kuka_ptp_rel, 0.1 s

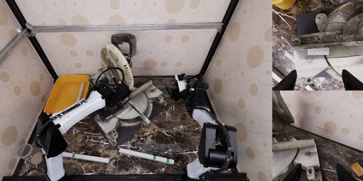R joints -9 89 53 17 -38 -12, 455 -273 218, 83 49 -26, 50 -86 -1, 61. L joints -45 110 104 -79 -21 -81, 313 79 177, 30 19 -93, 59 -80 2, 82. Camera -129 -65 882, 64 0 -77, -1 -100 -1

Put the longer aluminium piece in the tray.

R: GRIP(62.1)
L: PTP_REL {A1 -0.42, A2 0.49, A3 0.48, A4 -0.10, A5 -0.22, A6 -0.73}
L: GRIP(82.2)
